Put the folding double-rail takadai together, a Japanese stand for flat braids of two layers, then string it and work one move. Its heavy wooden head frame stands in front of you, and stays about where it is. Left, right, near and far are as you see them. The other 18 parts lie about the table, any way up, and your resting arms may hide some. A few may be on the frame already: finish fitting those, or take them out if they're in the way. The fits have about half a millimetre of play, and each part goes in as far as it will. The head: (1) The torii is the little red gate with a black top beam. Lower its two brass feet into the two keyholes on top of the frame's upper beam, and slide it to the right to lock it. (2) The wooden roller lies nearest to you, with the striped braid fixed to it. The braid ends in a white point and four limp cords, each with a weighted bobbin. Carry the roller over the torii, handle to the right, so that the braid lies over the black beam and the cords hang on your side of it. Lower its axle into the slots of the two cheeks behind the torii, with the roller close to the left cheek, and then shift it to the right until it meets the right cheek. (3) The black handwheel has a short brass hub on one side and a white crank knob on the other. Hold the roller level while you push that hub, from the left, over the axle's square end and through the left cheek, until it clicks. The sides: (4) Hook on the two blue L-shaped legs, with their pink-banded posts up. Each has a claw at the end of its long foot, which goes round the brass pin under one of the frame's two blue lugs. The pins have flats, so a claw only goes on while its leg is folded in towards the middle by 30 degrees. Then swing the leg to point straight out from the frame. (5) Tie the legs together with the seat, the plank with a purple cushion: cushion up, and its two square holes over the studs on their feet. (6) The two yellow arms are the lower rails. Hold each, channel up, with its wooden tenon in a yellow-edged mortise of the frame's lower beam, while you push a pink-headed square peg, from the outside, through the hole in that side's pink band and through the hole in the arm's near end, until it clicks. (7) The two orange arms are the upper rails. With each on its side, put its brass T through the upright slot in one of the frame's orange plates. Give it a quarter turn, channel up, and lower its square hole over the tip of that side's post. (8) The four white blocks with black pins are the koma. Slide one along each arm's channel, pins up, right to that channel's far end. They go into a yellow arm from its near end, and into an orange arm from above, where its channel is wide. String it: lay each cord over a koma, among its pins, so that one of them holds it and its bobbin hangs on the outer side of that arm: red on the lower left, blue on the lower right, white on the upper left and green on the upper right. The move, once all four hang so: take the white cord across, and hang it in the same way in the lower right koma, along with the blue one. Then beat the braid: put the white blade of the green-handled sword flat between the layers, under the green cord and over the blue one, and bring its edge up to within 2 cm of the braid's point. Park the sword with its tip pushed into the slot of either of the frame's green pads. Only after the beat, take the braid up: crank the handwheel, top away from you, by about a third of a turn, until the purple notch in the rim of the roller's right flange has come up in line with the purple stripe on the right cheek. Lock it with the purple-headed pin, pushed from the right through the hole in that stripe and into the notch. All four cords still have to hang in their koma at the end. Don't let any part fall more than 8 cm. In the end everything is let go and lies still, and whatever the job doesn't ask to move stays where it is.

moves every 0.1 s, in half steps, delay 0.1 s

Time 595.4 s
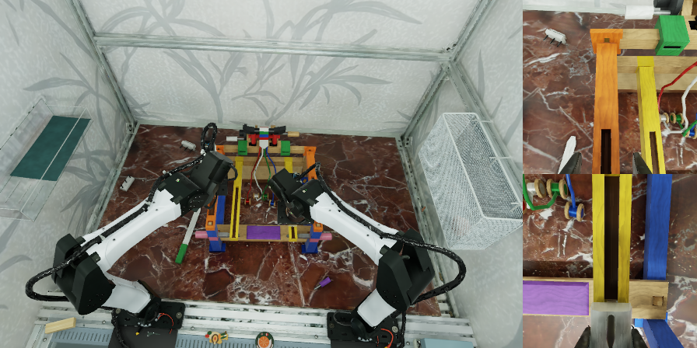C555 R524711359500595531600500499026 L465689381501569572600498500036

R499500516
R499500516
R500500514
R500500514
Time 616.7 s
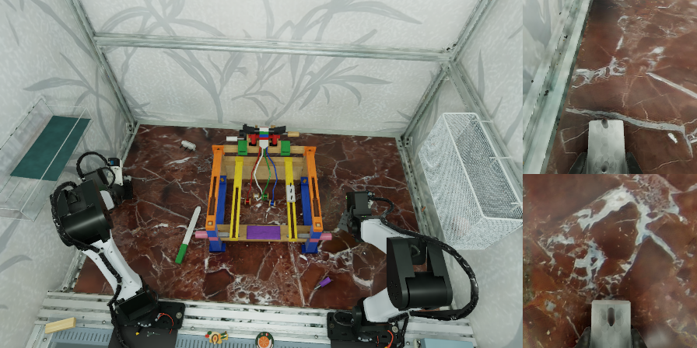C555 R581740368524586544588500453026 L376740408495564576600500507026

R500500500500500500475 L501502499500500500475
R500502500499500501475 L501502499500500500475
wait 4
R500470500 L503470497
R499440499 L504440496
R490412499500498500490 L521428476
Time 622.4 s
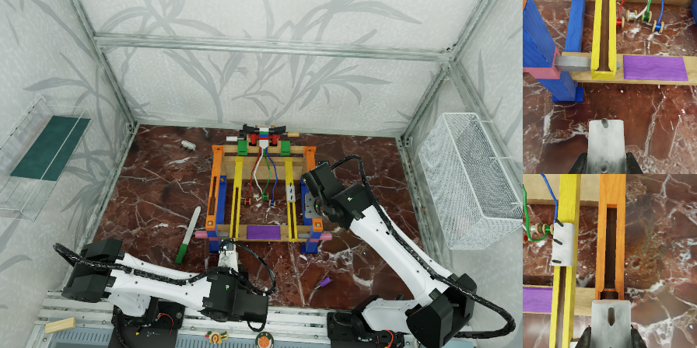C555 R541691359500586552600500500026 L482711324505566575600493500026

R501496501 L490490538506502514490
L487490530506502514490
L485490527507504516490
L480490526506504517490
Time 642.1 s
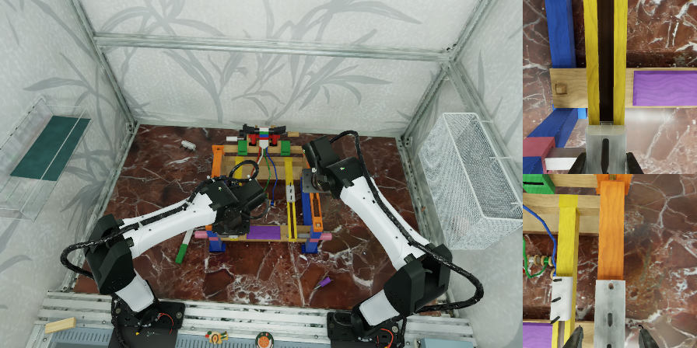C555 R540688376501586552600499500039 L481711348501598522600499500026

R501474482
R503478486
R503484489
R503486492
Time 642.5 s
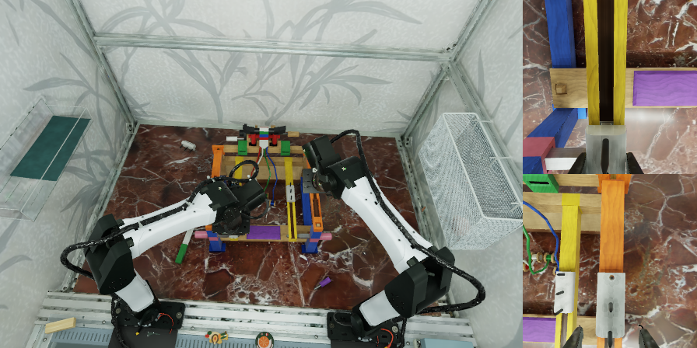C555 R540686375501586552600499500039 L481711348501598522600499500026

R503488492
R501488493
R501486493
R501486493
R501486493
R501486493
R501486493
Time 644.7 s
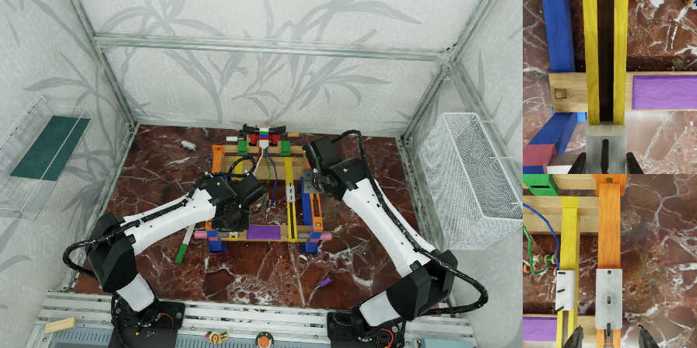C555 R541684374502585553600499498039 L480711351503598520600498499027

L502500541506500503500
L502500541506500503500
L503500542506500503500
L503500542506500503500
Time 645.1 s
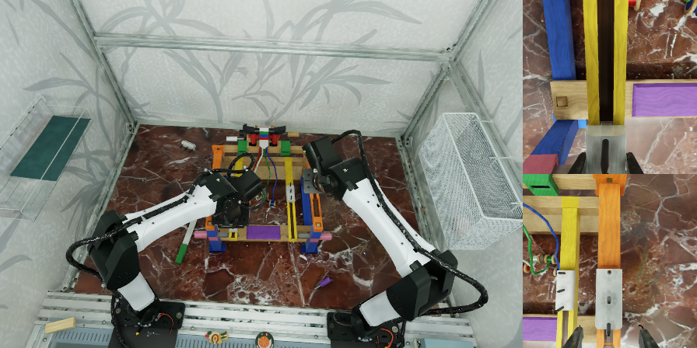C555 R541684374502585553600499498039 L480711354503598520600497499027

L503500542506500503500
L504500541506500503500
L504500541506500503500
L503500542506500503500
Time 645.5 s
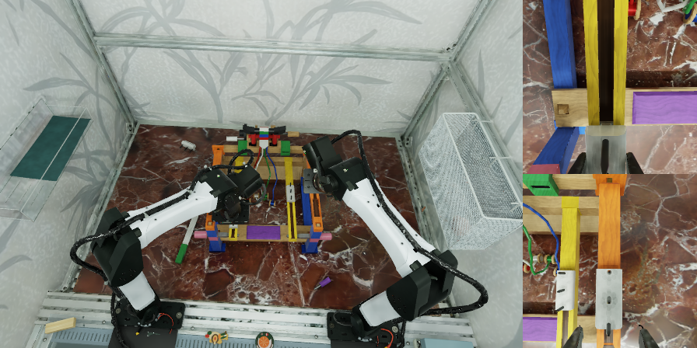C555 R541684374502585553600499498039 L480711357502598520600498499027

L504500544506500503500
L504500544506500503500
L504500541506500503500
L504498541506500503500
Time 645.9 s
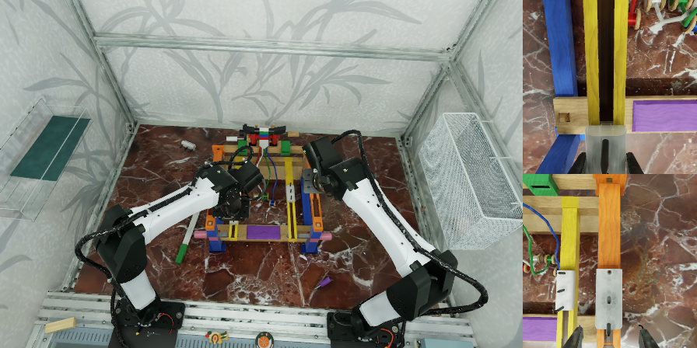C555 R541684374502585553600499498039 L480711360502598520600498499027

L504498541
L503498542
L504500541
L504498541
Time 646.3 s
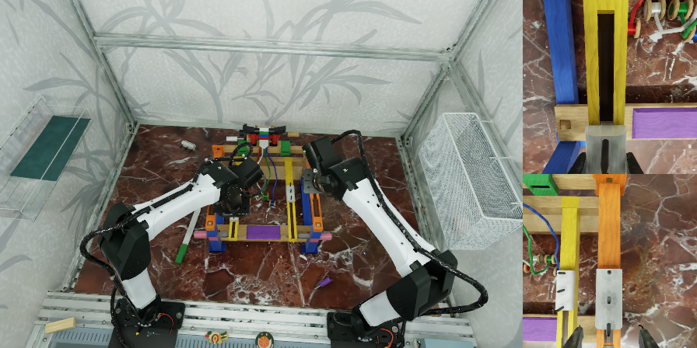C555 R541684374502585553600499498039 L480711363502598520600498499027

L504498544
L504498544
L504500544
L504500541
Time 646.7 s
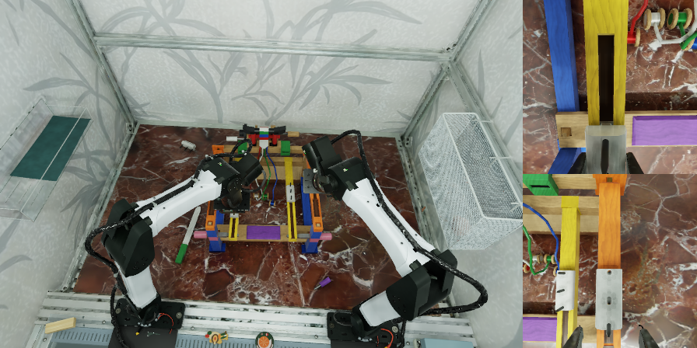C555 R541684374502585553600499498039 L480711366502598520600498499027

L503498542506500500500
L503498542506500500500
L504498544507500501500
L504498544507500501500
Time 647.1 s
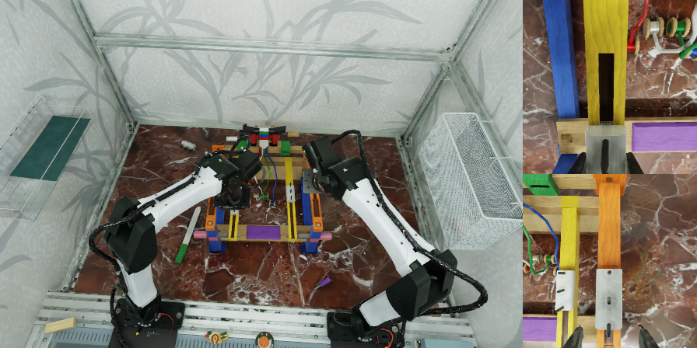C555 R541684374502585553600499498039 L480711368502598520600498499027

L504500544507500501500
L504498544
L504498544
L506498545
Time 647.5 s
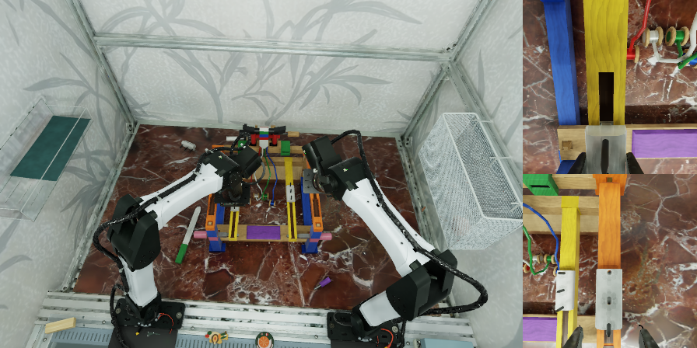C555 R541684374502585553600499498039 L480711371502598520600498499027

L504498544
L504498544
L504498544
L504498544
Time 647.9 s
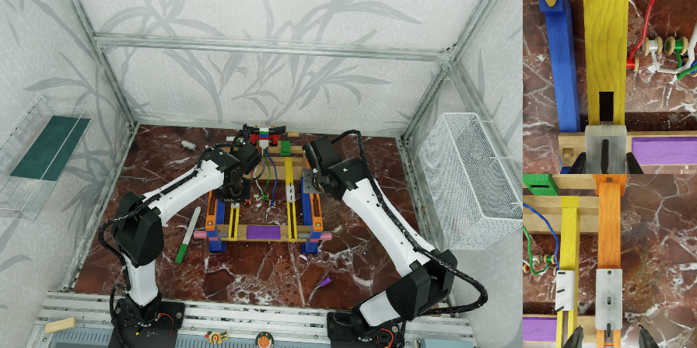C555 R541684374502585553600499498039 L480711374502598521600499499027

L504498544
L504498544
L504498538
L504498533
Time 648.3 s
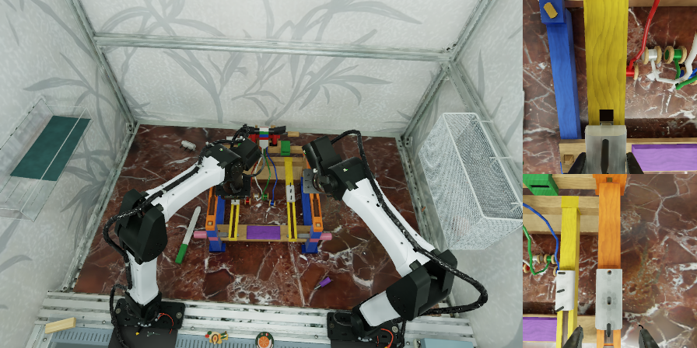C555 R541684374502585553600499498039 L481711377502598521600499499027

L504500527
L504500524
L504500524
L504500524
L504500524
L504500524
L503500523
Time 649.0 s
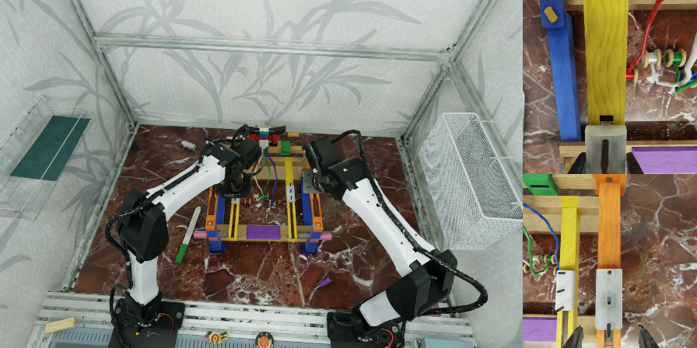C555 R541684374502585553600499498039 L481711378501598521600499499027

L504500518
L504500513
L503500511
L503500508
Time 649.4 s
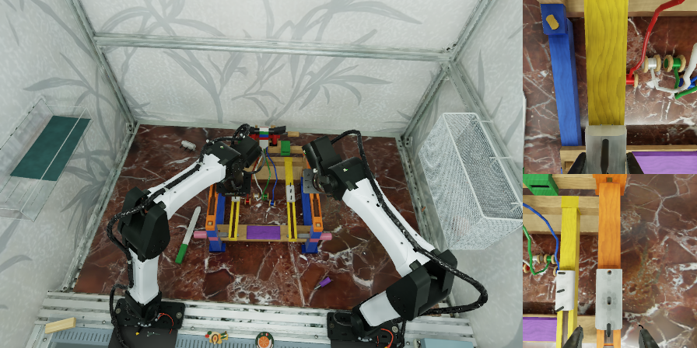C555 R541684374502585553600499498039 L481711379501598522600499499027

L503500508
L503500508
L503500508
L503500508
L503500508
L504500507
L504500507
L504500507
L504500507
L504500507
L503500506
L504500507
R501492490510486504500 L503498497499500499500
R501482482520474508500 L501498487496502499500
R503472472528462514500 L501498487496502499514
R498452476535456518500 L501498487496502499512
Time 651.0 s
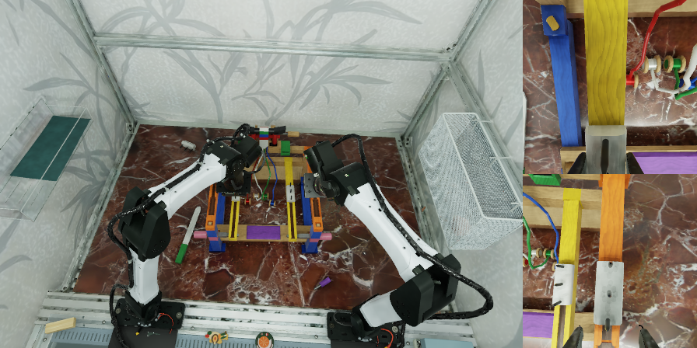C555 R541686370497583555600499506039 L481711379501598522600499499031

R494446483540454520500 L501468484497502500507
R487452487540450520500 L499438482499500501500
R483466494531460514500 L496440479
R480464494531460514495 L497436477503504503540
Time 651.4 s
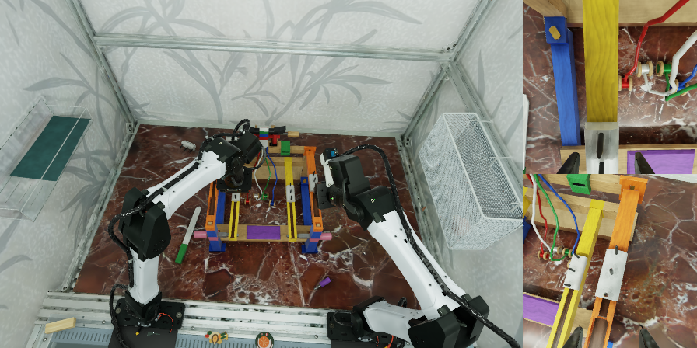C555 R544681366481574565597504524039 L482704382503596526600497499039

R479462493533460515495 L498438473507510507540
R484466490528464514495 L504436476510512507524
R487458484533462515495 L497424492520518508500
R483454483535456515495 L482418504528522514500
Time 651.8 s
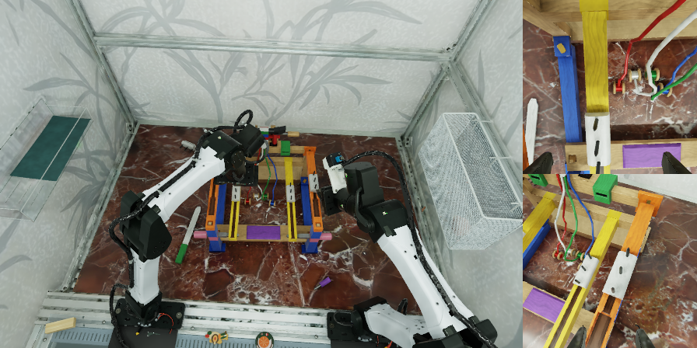C555 R543678364468566568592506538032 L484696382503594533600499494079

R484464487530464513495 L476436502521518513500
R482464487528464511495 L460430509523518514500
R479464487528464511495 L446426517526518517500
R483466483527466513495 L439424521527520518500
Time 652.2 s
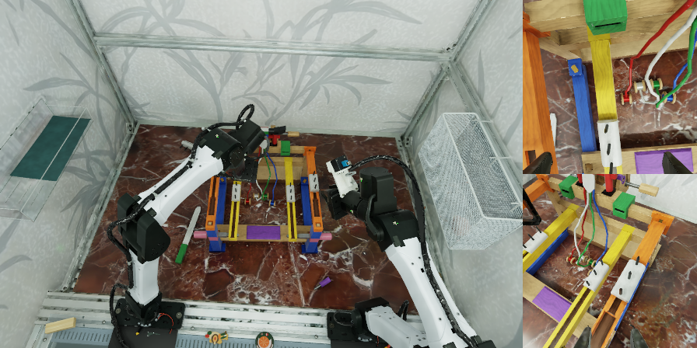C555 R543676361456558569586506551025 L480690386498591542599508486079

R486466483527468513495 L425428530527518518500
R484464482528466511495 L421436531526520517500
R484466482528466511495 L417446533523520520500
R484470485524472510500 L441462520516518515500
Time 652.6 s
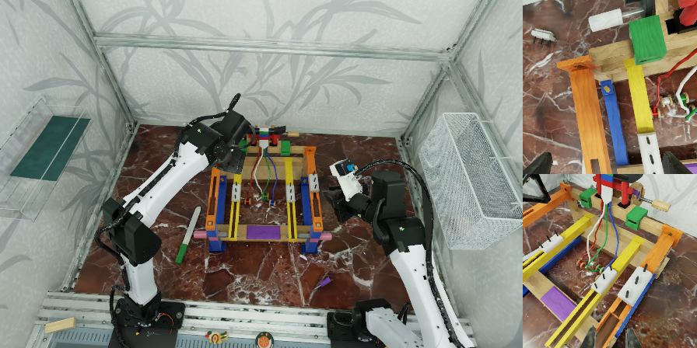C555 R544673359446550568580505560018 L468682393493585552596519481079

R483472486521474510500 L444470523516518513500
R483472486520476508500 L442478524517520511500
R489476486520478508500 L428478530517520511500
R490478487518480507500 L445470524517518506500
